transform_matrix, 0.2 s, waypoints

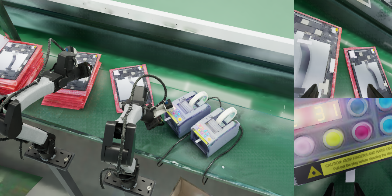R 279 -236 83, 40 -49 -78, -78 -63 0, 26. L 372 166 185, 81 0 -59, 28 -89 37, 65. Camera -379 -421 1203, 55 21 -81, 33 -94 -1
right matrix: 0.485 -0.780 0.395 0.279 -0.610 -0.626 -0.486 -0.236 0.627 -0.005 -0.779 0.083; gripper: 0.026
left matrix: 0.518 0.276 0.810 0.372 0.463 -0.886 0.005 0.166 0.719 0.373 -0.587 0.185; gripper: 0.065

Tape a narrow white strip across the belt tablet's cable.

right matrix: 0.464 -0.807 0.366 0.273 -0.621 -0.591 -0.515 -0.240 0.631 0.012 -0.775 0.082; gripper: 0.025
left gripper: 0.066
